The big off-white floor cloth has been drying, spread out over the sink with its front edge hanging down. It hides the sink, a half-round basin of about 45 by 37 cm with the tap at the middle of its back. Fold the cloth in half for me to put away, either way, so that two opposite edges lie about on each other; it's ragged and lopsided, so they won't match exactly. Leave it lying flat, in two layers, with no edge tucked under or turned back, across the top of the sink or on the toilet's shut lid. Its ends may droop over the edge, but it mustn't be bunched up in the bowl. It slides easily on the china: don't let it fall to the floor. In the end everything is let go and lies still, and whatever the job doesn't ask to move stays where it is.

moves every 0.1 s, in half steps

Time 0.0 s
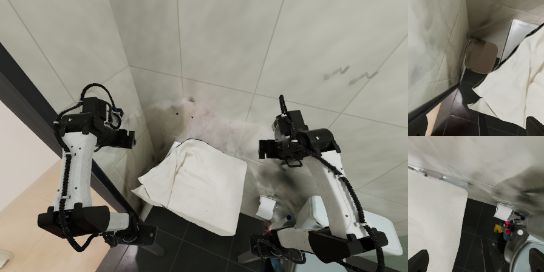C550 R573638347501589546600501496094 L422638355503589546600499495094

R497514499508488494500
R496528497516476488500
R496536495525464482494
R496522502535458481494
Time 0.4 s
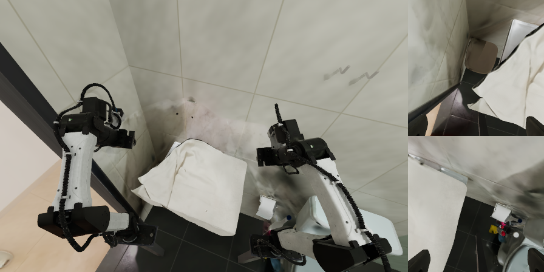C550 R572647344500588547600496506090 L422638355503589546600499495094

R494512512542456480494
R492514517543454479500
R492516520543454478495
R489514519543452478500
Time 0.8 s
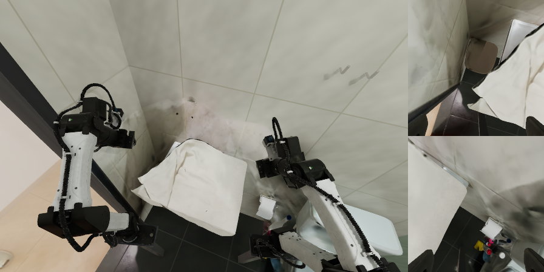C550 R573654343497581559595485526084 L422638355503589546600499495094

R487510519543452479495
R487510519543452479500
R484510518542452482495
R484508518542452482500
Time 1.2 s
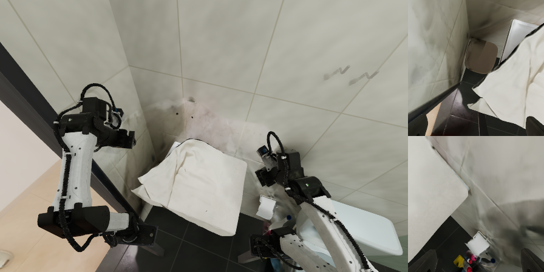C550 R572661343491572568586470542078 L422638355503589546600499495094

R482508518542450482495
R479508517542448482500
R478508515544448481500
R477506513544448481500
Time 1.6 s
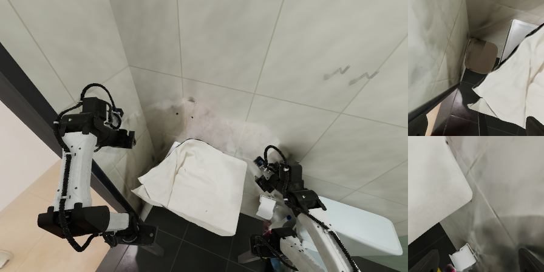C550 R571669342483564574572457554075 L422638355503589546600499495094

R477504511544446481494
R477502511544446481494
R474504510544446481494
R472506507546444480500
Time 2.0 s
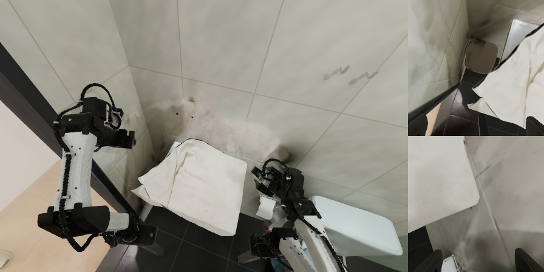C550 R571676342472557577555443561067 L422638355503589546600499495094

R471506505546444480500
R473504504547444482500
R471502505548442480494
R472504502548442480494
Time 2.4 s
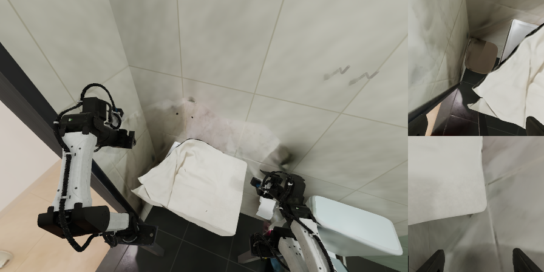C550 R570682342459548578536430562063 L422638355503589546600499495094

R471508500546442480494
R472514498543442479500
R471514496545442479495
R473514495545442479500
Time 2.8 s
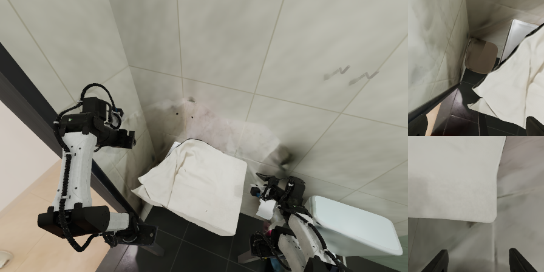C550 R568689342446543573514420558056 L422638355503589546600499495094

R475514494548444480495
R477512493548444480500
R476520491549450486500
R477522489546458494500
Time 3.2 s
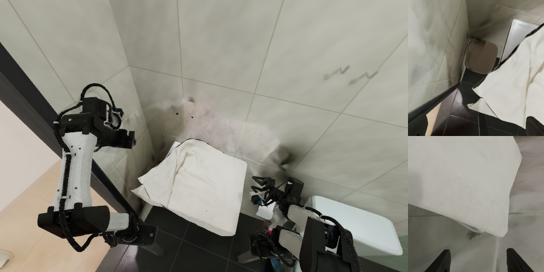C550 R566696341434539565496413549053 L422638355503589546600499495094

R479518488544466499500
R483504492543474502500
R487494500541478503500
R489490501537482503500
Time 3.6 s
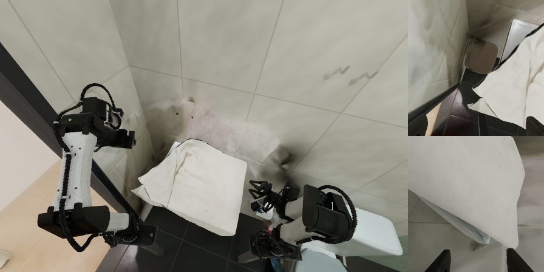C550 R564703340428531562493408538053 L422638355503589546600499495094

R491488500532484502500
R490488498529486504500
R490492494524488504500
R489498492520488506500
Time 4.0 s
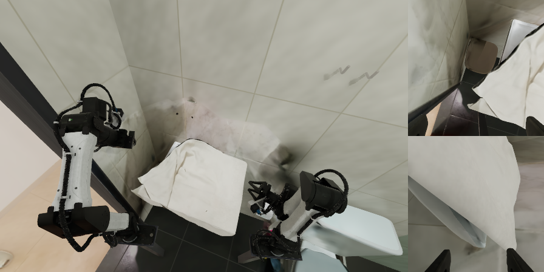C550 R564705340425525562492405529053 L422638355503589546600499495094

R491494491519488507500
R493488494514490507500
R493482494512492506500
R495484494507494506500
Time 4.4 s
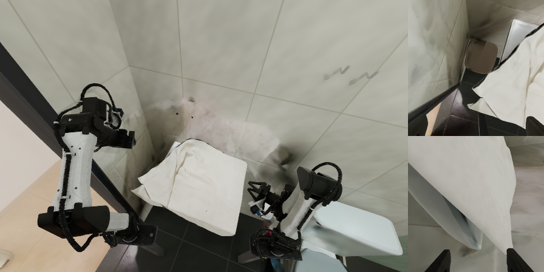C550 R564704341424521562491403522053 L422638355503589546600499495094

R493490490501494506500
R492494488497494508500
R493498490494496507500
R496500491496498506500
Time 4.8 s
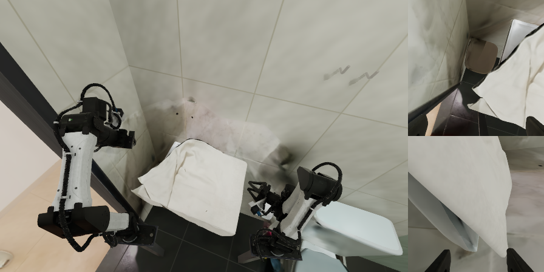C550 R563703340422519560492402520053 L422638355503589546600499495094

R497502495
hold
hold
hold
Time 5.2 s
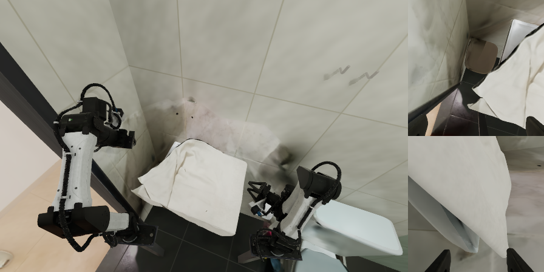C550 R563703340422518560494402521053 L422638355503589546600499495094

hold
hold
hold
R485502505504490498495 L501490502504500498500
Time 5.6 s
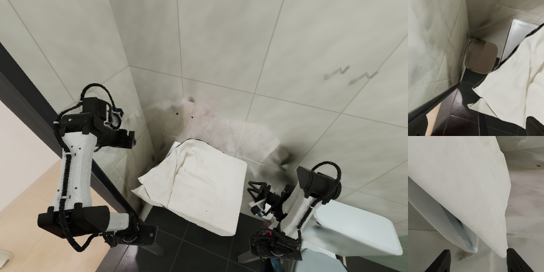C550 R563703340422518560494402521052 L422638355503589546600499495094

R468502511507482497495 L502480504505500497500
R453502513511474495493 L503472507510500498500
R450500521517472494495 L506462508514500496500
R458498524517476494495 L507460510514502496500
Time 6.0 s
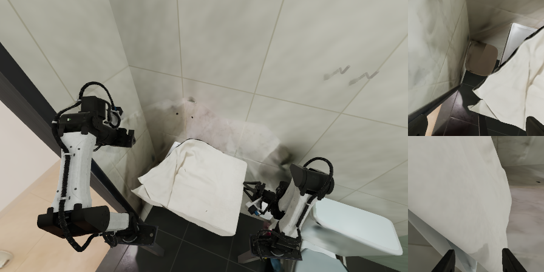C550 R556704340415517550491402518044 L422636356503588548600500495094

R466498521517480494500 L509456509514502493500
R473496517515484495500 L511456510514502493500
R478498515514488496500 L511460508514502491500
R485492511512490497489 L511462508512502492500
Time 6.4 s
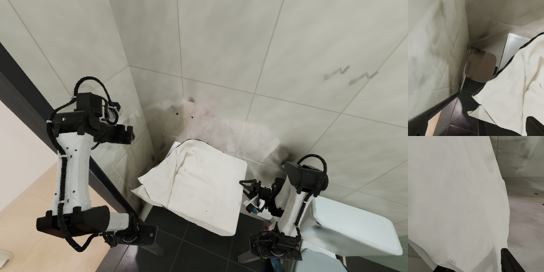C550 R552704342412516544489402513040 L423630357504584554600499495094

R490484511514494498489 L511462508512502492500
R494474510514496498482 L509460509512502492500
R495466509517496499487 L510462506511502490500
R495458509517496499482 L510462506511502490500
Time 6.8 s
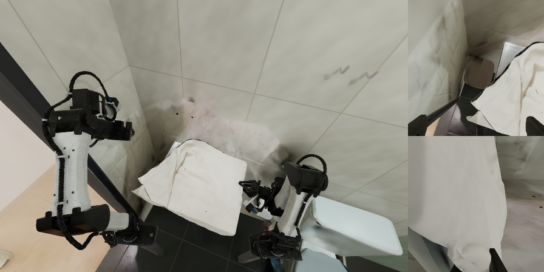C550 R551702342411515544488401510017 L424625359505581559600498494094

R495456509515496499488 L509464505511502490500
R495448504511498499486 L509464505511502490500
R494444501506498499491 L509464505511502490500
R493430494501498497492 L509462505511502490500
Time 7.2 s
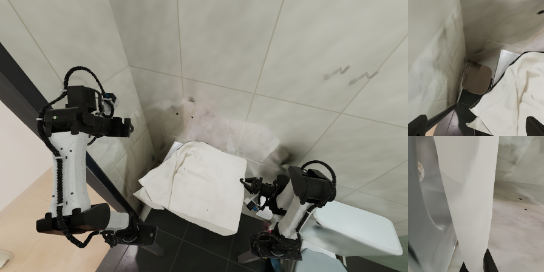C550 R551693343411511544487401500008 L424621360507577563600496494094

R492422493495498498492 L509462505512502492500
R493450490490500498492 L508472503507502492500
R493456490482500500492 L507474501507502492500
R494454492477502502492 L508474503507502492500
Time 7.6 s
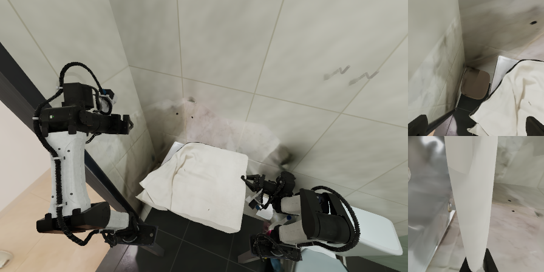C550 R550683341410512543487401500008 L424617361508575566600495494094

R494446496485502501492 L507476501507500492500
R494434496484504503492 L508472503508502494500
R494442496475504508492 L508472503508502494500
R496440495476506509492 L508472503508502494500
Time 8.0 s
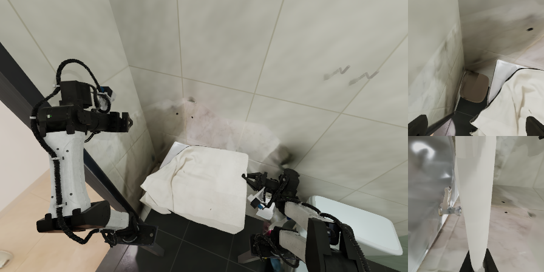C550 R549673338410511542490401505008 L425614361508572569600494494094

R497448499479506508492 L507478501506502493500
R498454501479506508492 L507480501506502493500
R497456504480506509492 L507482501506502493500
R497454504484506508492 L506482499506502495500
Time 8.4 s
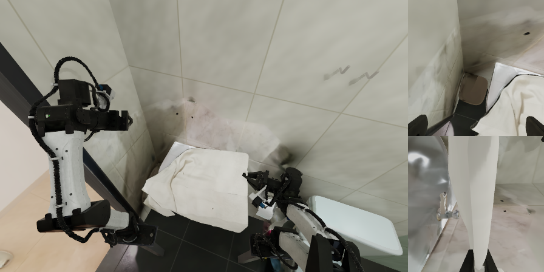C550 R548669337410511541494401514008 L425613361509571570600493494094

R497456504488504508492 L506482499506502495500
R500456504490504507492 L504480500506502495500
R500456504492504506492 L505478502506502495500
R499454503494504505492 L505478502507502497500
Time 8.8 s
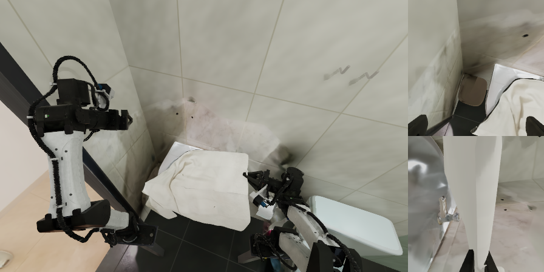C550 R548666336410511542498402521008 L425612362509570571600493494094

R499452503495504504492 L505482502505502496500
R497456504497504504492 L504486500505502496500
R498464505 L504486500505502496500
R498468505 L506488499505504496500
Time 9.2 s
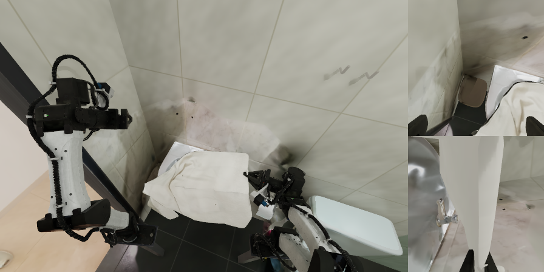C550 R548664335410510542500403524008 L425611362509570571600493494094

R499470507 L506488499505504496500
R499470507 L506488499503502496500
R499470507 L504490498
R499470507 L502492499
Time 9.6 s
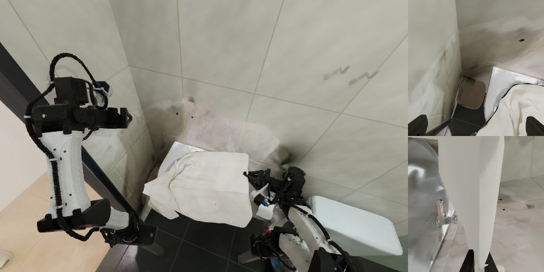C550 R548663335409510541501403525008 L426609362511568572599492493094

R501474506
R502486508
R503496507
R503500505
